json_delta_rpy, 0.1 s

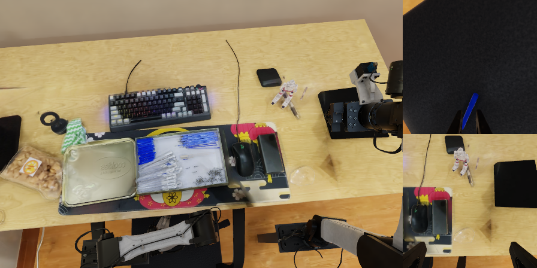R 276 -355 637, 47 -1 -88, 0 -100 1, 95. L 65 216 31, 28 8 -96, -38 -91 -19, 17. Camera 9 28 1214, 39 -2 -92, -7 -100 -1

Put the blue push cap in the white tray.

{"left": {"grip": 0.19}}
